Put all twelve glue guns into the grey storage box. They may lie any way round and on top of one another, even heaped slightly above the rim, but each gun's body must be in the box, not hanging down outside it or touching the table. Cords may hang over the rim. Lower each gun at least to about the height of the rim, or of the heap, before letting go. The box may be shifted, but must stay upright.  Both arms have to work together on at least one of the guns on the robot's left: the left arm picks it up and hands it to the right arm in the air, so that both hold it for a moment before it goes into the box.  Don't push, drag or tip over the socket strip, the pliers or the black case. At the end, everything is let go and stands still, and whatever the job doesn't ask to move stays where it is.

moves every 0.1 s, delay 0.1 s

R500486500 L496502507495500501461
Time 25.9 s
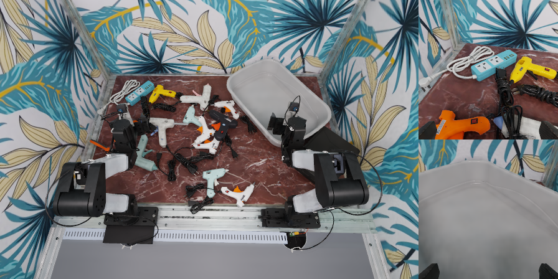C561 R575700393511532594599501488093 L412695388480531593598500522093

R500473500 L491504513489500502461
R495446502500498500500 L483504521479501503479
R489425504499497500500 L474506525471501504500
R462444494491489499460 L470511516463503503500
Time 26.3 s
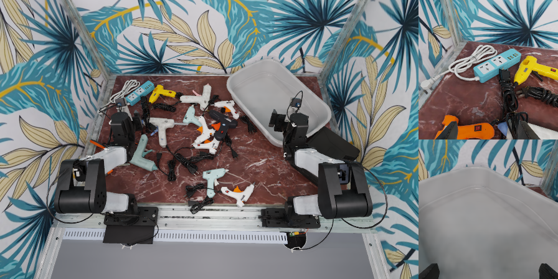C561 R574689393511530595599501488093 L409693394478537590597503523054

R437477481480481498460 L471520503456505500500
R423521466470475495478 L472527483451506496500
R423542457467474493500 L474529468448507492500
R429542447469474492500 L479536451447508487500
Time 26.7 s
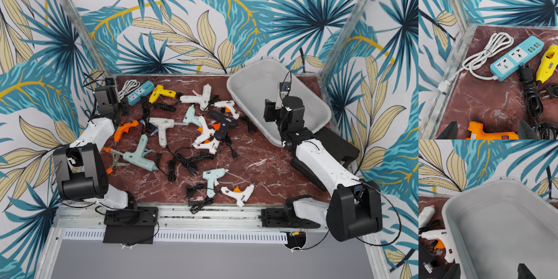C561 R553676390491540591600500510053 L397690402477563574597511520054

R432535442472474491500 L484542440446509482500
R439527436474474490500 L494546440454508481500
R444523431475474488500 L502544445462507482500
R455521423475473486500 L510531458475506486500
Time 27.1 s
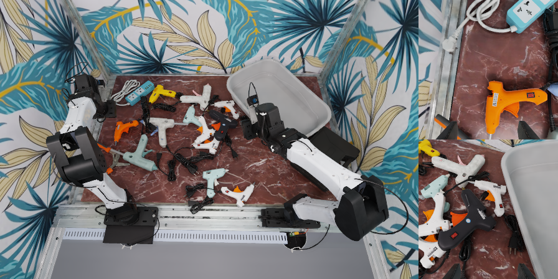C561 R529686373470564571591498541053 L387698392488590541599507513054

R463521417476473484500 L510515474485505491500
R476525412477473482500 L507503487493503495500
R485529409478473480500 L504500493496502497500
R498535412480475478500 L503499494497501497500
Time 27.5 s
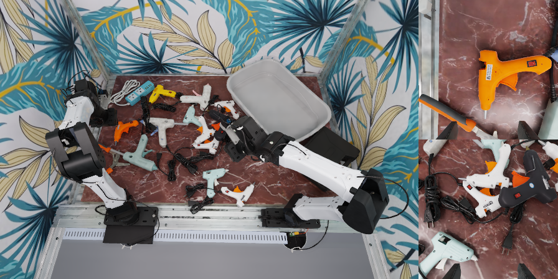C561 R513692347462581544573497569053 L389704385496596528600501509054

R506537415482475477500 L502499495497501497500
R512531434486481481500 L501500496497501498500
R517528449489486483500 L500501497
R517520471493493488500 L501503497
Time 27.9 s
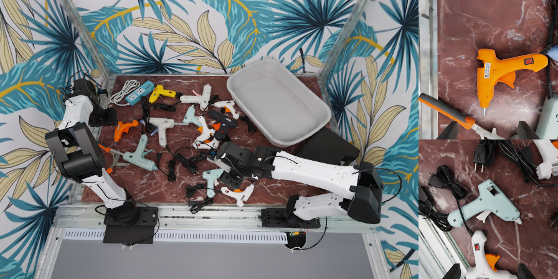C561 R511701322469593520550498586053 L389703384498596527600500507054

R513512484495497492500 L501503498
R510507493497500495500
R508505495498500496500
R507505495498500496500
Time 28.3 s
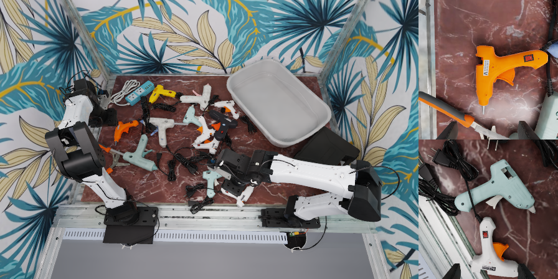C561 R513704318473595515546499589053 L389704384499597525600499507054

R507505495498500496500
R506504496498500496500
R504503497
R503502498
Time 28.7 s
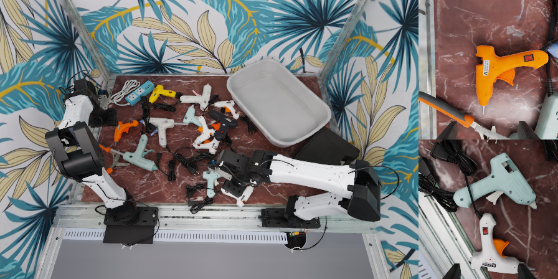C561 R514705317476596514546499589053 L389704384499597525600499507054

hold
hold
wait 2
R498514500499500497500
R497528499497500494500
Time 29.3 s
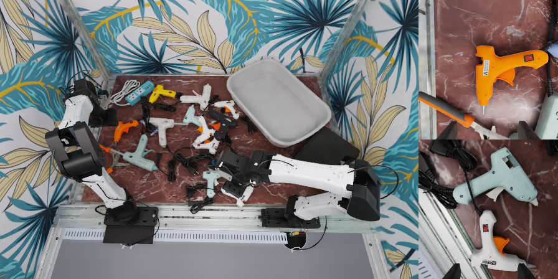C561 R515705316477597513546499589053 L389704384499597525600499507054

R499546498495500490500
R498553498494500489500
R496546500496500494500
R492538502
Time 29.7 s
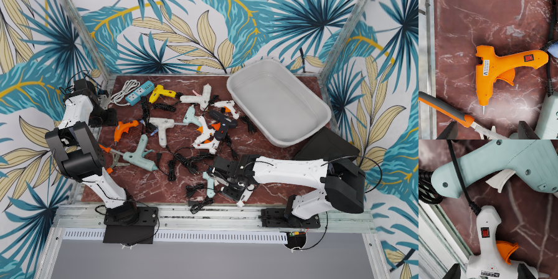C561 R518720315492599507546498589053 L389704384499597525600499507054

R489529504500501503500
R488526506501501504500
R489518506501501504500
R491515504501500504500
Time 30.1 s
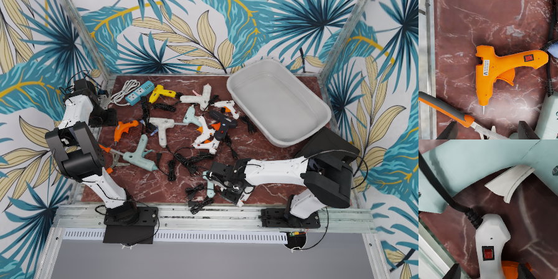C561 R518728315495600506546497589053 L389704384499597525600499507054

R491515504501500504500
R491515504501500504500
R491515504500500504500
R491515504500500504500
R491515504501500504500
R491515504501500504500
R491515504500500504500
R491515504500500504500
R491515504500500504500
R491515503500500504500
R491515503501500504500
R488503506501500504500
R485491508500499504500
R483495509500499504500
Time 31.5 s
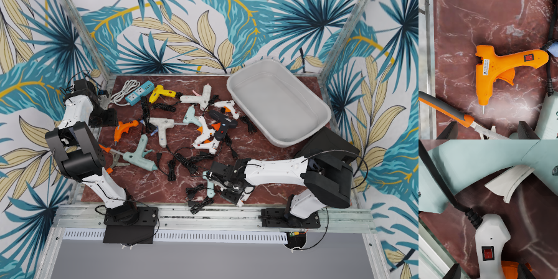C561 R517728315495600506546497589053 L390704383499597525600499507054

R482499510501499503500
R487509508
R490517507
R491512507501499503500
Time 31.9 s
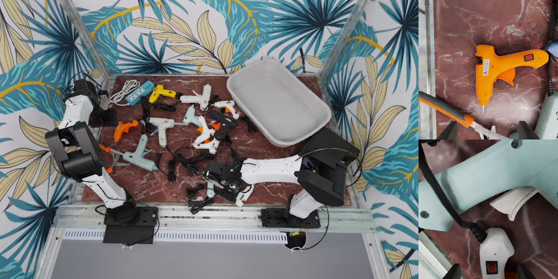C561 R514730315494600505546498589053 L390704383499597525600499507054

R494507506
R495502505
R496501505
R496501505
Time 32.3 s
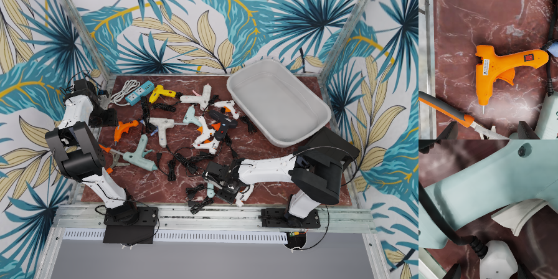C561 R513732316493600505545499589053 L390704383499597525600499507054

R495501505
R495501505
R495501505
R496501505
R495501505
R495501505
R495501505
R495501505
R495501505501500502460
R495501505501500502460
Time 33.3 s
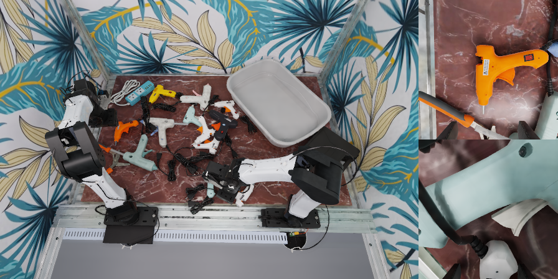C561 R513732316493600505545499589043 L390704383499597525600499507054

R497501503501500501467
R497501501500499501475
R497501501500499501474
R498501501500500501475
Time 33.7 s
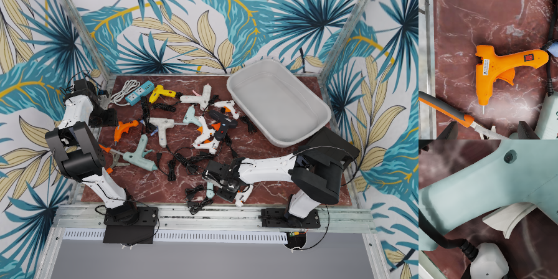C561 R513732317492600506545499589027 L390704383499597525600499507054

R498490501
R498478501
R498464501
R498450501
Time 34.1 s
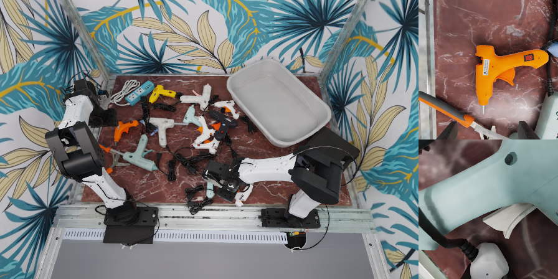C561 R512731317492600506545499589027 L390704383499597525600499507054

R502435499
R508427497
R514421503499504497490
R519418509499507496490
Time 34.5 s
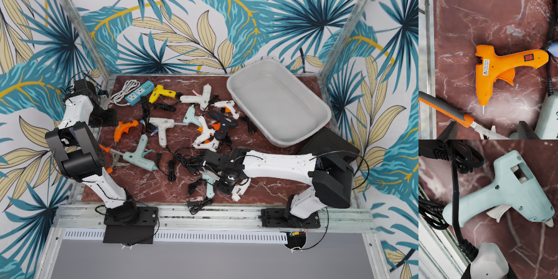C561 R508713319486599508545499589027 L390704383499597525600499507054

R527423525499514497490
R534429535499520498490
R543436542500524499490
R546439541500524500490
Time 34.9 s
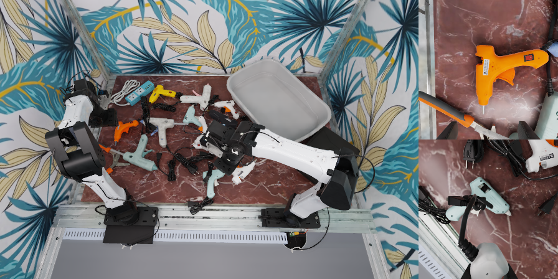C561 R510689332484598512559500581027 L390704383499597525600499507054

R549444536500524500490
R550447532500523500490
R543460518499518499490
R536471508498513498490
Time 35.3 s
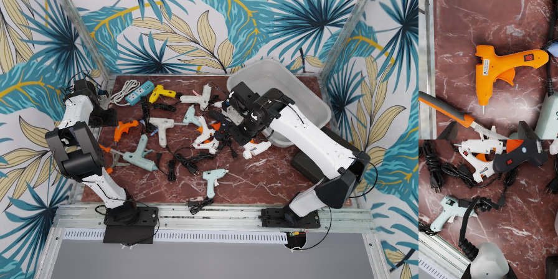C561 R523671349483596521579500561027 L390704383499597525600499507054

R523484495497507497490
R514491491497503497490
R509494490497501498490
R507494491
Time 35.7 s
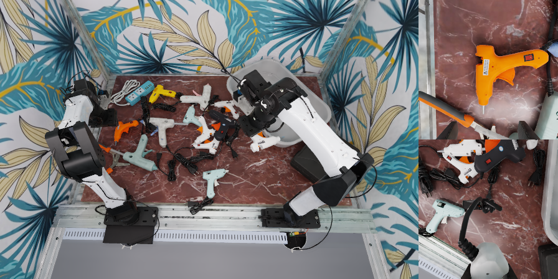C561 R529667352486597521584500555027 L390704383499597525600499507054

R506493492
R505492493
R505493494
R504495496
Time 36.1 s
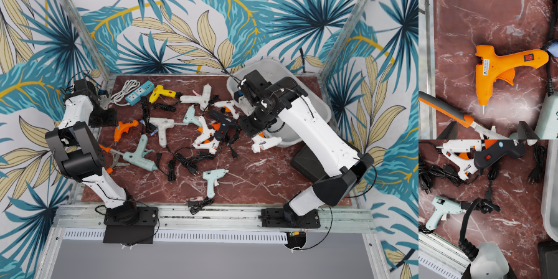C561 R530667351487597520584500555027 L390704383499597525600499507054

R503498497
R501498498
R500497499
R500497500
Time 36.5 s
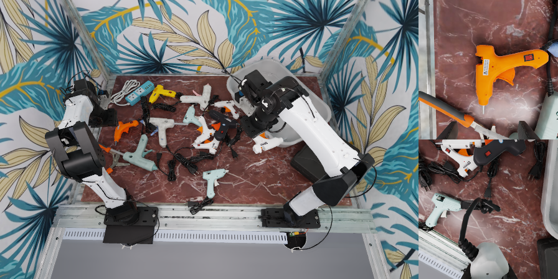C561 R530666350488597519584500555027 L390704383499597525600499507054

R500497500
R500498500
hold
hold
hold
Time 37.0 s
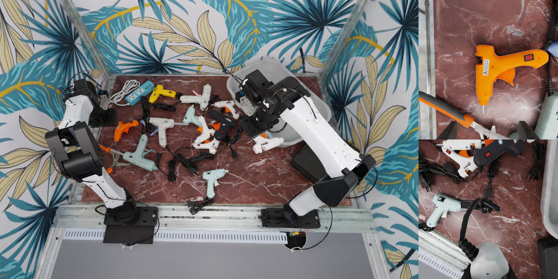C561 R530666350487597520584500554027 L390704383499597525600499507054

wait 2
R499500513501507502490 L498514499496501500500
R499499526502513503490 L497528498492501499500
R501498552504525506490 L496535498490502499500
R502501572505534508490 L496532498491502500500
